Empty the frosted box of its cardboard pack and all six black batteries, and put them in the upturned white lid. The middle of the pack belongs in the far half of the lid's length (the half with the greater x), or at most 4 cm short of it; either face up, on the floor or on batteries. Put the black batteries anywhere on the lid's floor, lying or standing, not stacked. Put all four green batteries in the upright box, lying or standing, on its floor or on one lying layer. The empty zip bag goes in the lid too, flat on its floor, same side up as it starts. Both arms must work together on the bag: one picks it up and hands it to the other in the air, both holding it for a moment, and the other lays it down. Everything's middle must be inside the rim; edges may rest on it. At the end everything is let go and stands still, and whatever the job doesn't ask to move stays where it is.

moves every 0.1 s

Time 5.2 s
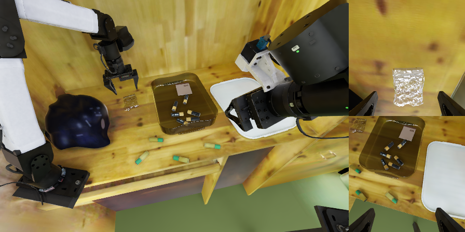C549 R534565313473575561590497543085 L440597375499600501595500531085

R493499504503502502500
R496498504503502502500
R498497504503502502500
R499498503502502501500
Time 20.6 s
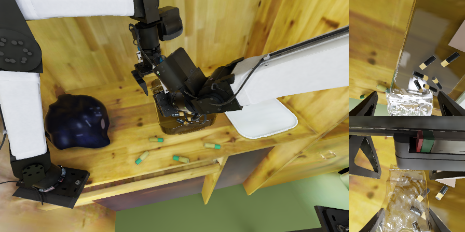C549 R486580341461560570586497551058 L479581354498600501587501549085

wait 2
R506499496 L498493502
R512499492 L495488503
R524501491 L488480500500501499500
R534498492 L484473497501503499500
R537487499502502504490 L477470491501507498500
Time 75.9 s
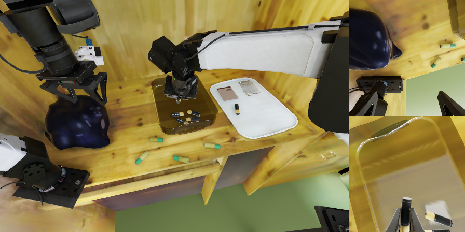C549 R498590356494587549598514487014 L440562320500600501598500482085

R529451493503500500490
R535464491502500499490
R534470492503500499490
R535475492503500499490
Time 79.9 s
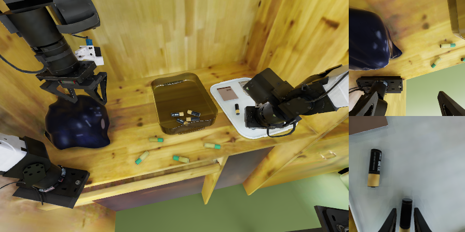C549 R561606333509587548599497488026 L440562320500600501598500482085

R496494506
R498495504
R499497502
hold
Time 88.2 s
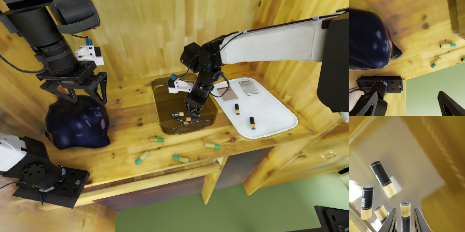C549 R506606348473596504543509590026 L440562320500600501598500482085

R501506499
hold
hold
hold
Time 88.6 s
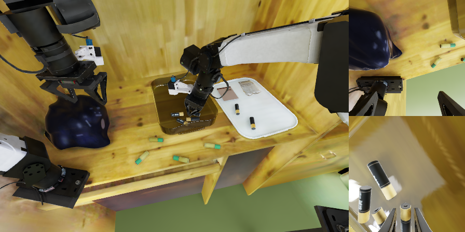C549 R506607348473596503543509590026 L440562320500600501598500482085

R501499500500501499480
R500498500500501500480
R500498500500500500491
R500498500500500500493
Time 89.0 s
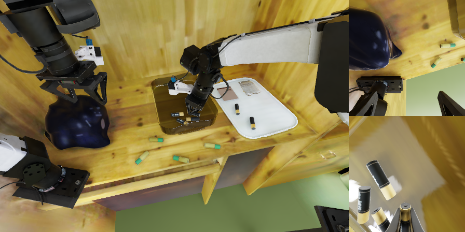C549 R507607348473596503543509590013 L440562320500600501598500482085

R500498500500500500493
R500498500500500500494
hold
hold
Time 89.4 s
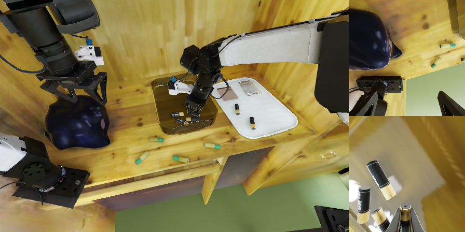C549 R507607348473596504543509590013 L440562320500600501598500482085

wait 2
R500491500
R500484500
R500471501
R500461502
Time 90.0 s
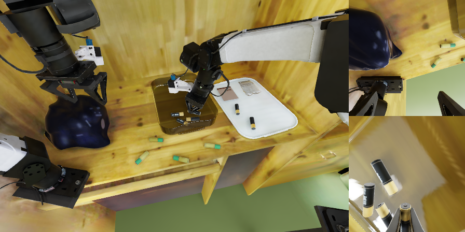C549 R507604347474597503543509590014 L440562320500600501598500482085

R503454501502502500490
R508451499501503500490
R519452499501504499490
R527450500502504500490
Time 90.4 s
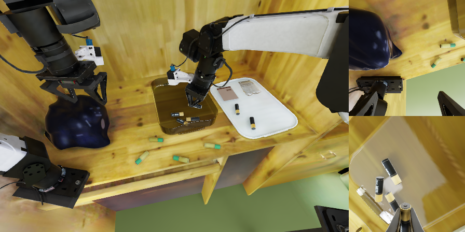C549 R508595347476597502545509589013 L440562320500600501598500482085

R536455502504505501490
R544463505505506501490
R549476506504506500490
R546484510505505501490
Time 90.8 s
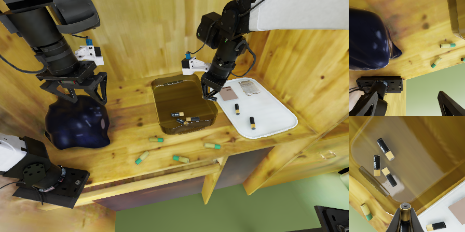C549 R522586346478597504551508585013 L440562320500600501598500482085

R543489510506504501490
R542490510507503501490
R541489511508503502490
R540488512509503502490
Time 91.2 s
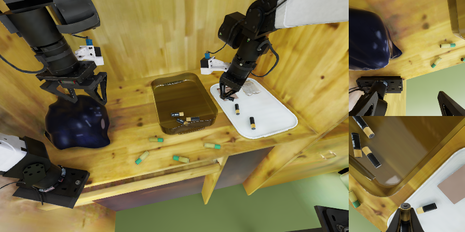C549 R536588347480598505557507582013 L440562320500600501598500482085

R541491512509503502490
R541494511509502501490
R540499510508502501490
R539502511508502501490
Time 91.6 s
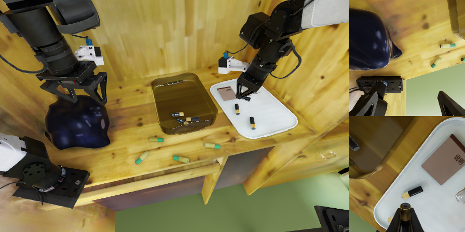C549 R550590347481598509561505579013 L440562320500600501598500482085

R535509511508501501490
R531514511508501501490
R519508510508500501490
R512508510508499501490
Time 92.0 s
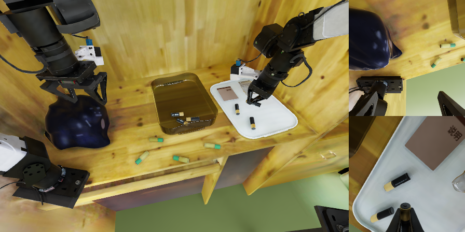C549 R560597348483598510564504576013 L440562320500600501598500482085

R507507511509499502490
R507509510508499501490
R506509509507499501490
R505506510507499501490
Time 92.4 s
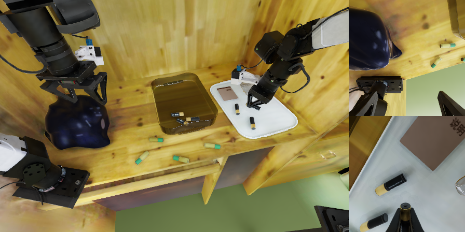C549 R561602348483598513564501577013 L440562320500600501598500482085

R504506509506499501490
R504506507504499501490
R504506506504499501490
R504508505503499501490
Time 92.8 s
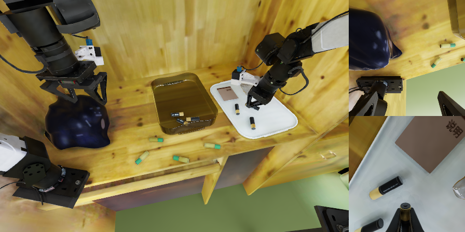C549 R562603349482597516564500577013 L440562320500600501598500482085

R503511503
R503510504
R502510503
R503509502
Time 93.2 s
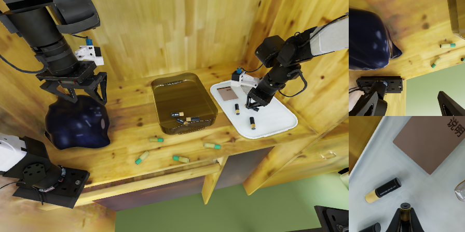C549 R562605350482597516564499577013 L440562320500600501598500482085

R503507501
R503505502
R503505502
R503505501501499500514
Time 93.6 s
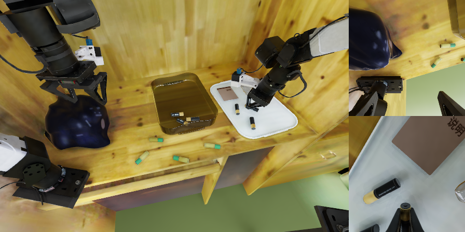C549 R562605350482597517564499577013 L440562320500600501598500482085

R502505501500500500514
R501503500500500500511
hold
hold
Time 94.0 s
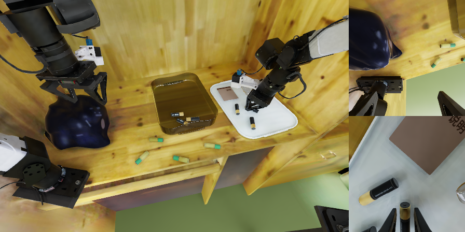C549 R563606350482597517564498577026 L440562320500600501598500482085

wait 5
R500492500
R499486499
R497474499
R493461500501502501500
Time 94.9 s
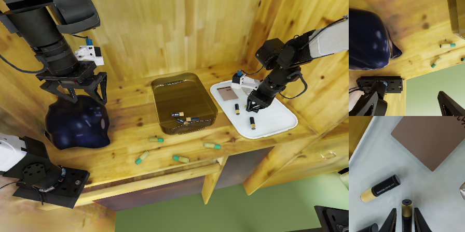C549 R563606349482597515564500577026 L440562320500600501598500482085

R486451501502505502500
R480445499503508502500
R472449495503510503500
R467456491502512502500
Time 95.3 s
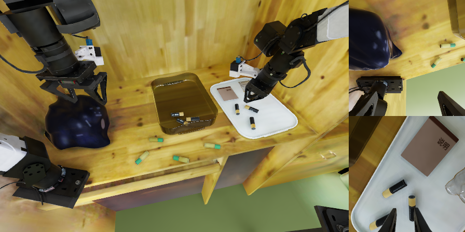C549 R557594349481597518568500574026 L440562320500600501598500482085

R465465490501515502540
R464469491502517502540
R463472492503518503526
R462473493503519503507
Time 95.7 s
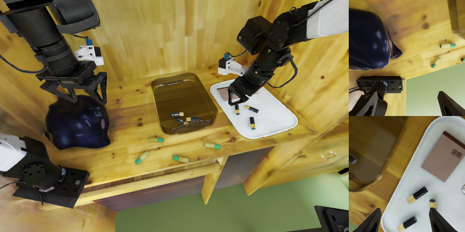C549 R544590345482597519575501566070 L440562320500600501598500482085

R461474495504521503500
R460476497505521504500
R461483496504522503500
R462490496503522503500
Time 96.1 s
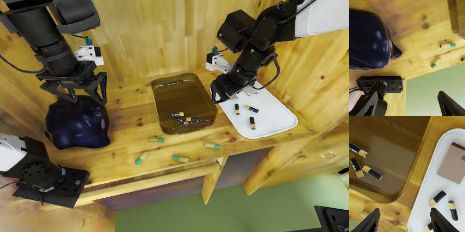C549 R532585342482595524583502555071 L440562320500600501598500482085

R461494498503523502500
R461496497503523502500
R461496498503522502500
R462496497504522502500
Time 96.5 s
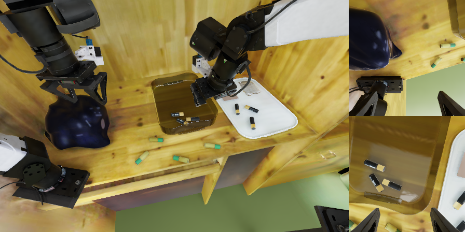C549 R517585339485595529592503539071 L440562320500600501598500482085

R463497499504521501500
R464499498504521501500
R464504500504520501500
R469506501504518500500
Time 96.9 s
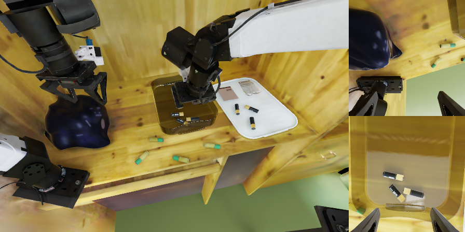C549 R503587338488594533597504524071 L440562320500600501598500482085

R480505502503515500500
R487506504503512499500
R490506506503511499500
R489505507504509500500
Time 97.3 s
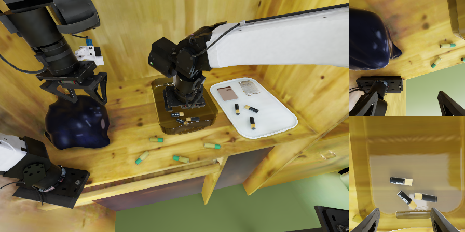C549 R498591339491594534599504515071 L440562320500600501598500482085

R490505505504507499500
R493505503504506499500
R493502505504505500500
R495502506504505500500
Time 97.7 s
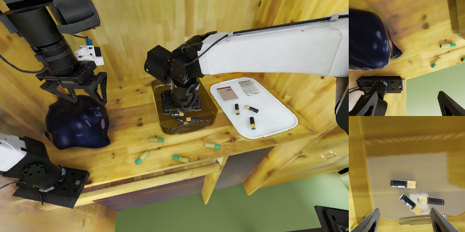C549 R497595339493594534599503511071 L440562320500600501598500482085

R494501507504505500500
R494500507504504500500
R495500507504504500500
R496500507504503500500
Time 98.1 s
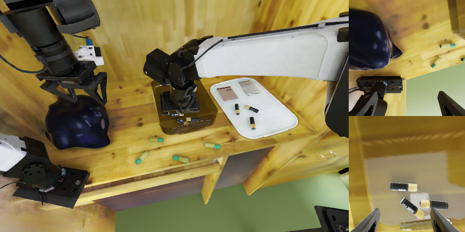C549 R496597340494594534600503509071 L440562320500600501598500482085

R496499506505503500500
R496497506505503500500
R496495506505503501500
R496495505504502501500
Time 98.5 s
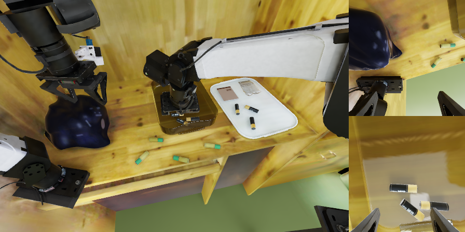C549 R496597340494594535600503508071 L440562320500600501598500482085

R496496505504502501500
R497496505504502500500
R497496504504502500500
R497497503
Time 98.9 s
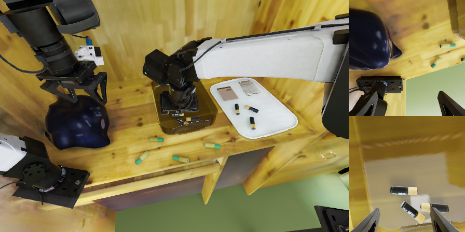C549 R495597341495593537600503507071 L440562320500600501598500482085

R498498501
R499499501
R499499501
hold
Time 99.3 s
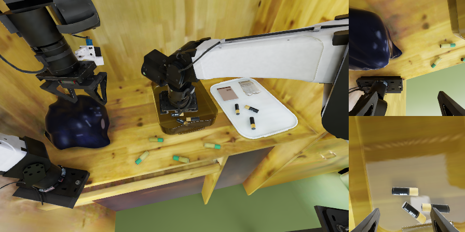C549 R495596342495592539600503506071 L440562320500600501598500482085

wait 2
R501501499
R501505501
R500510503499501500500
R499514505
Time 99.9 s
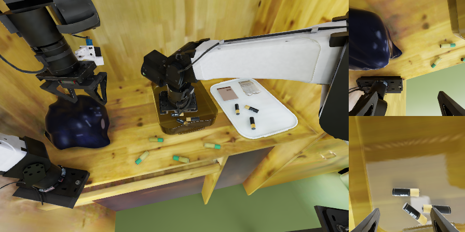C549 R495597342495592538600503506071 L440562320500600501598500482085

R499516507
R498515508
R497511509
R497506508
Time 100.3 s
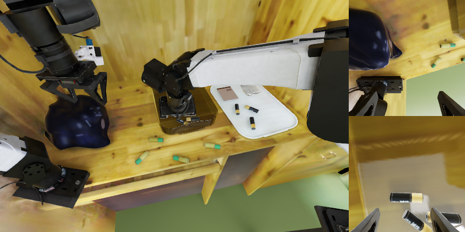C549 R494602342496593538600502506071 L440562320500600501598500482085

R498505508
R498505508
R498505508
R499506508
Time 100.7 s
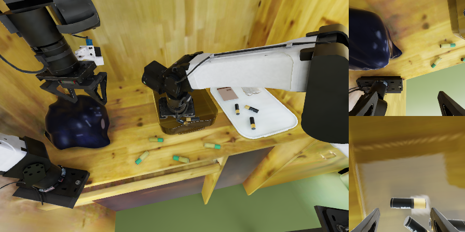C549 R493604343496592538600502506071 L440562320500600501598500482085

R500506507
R500504507
R500503506
R500501505
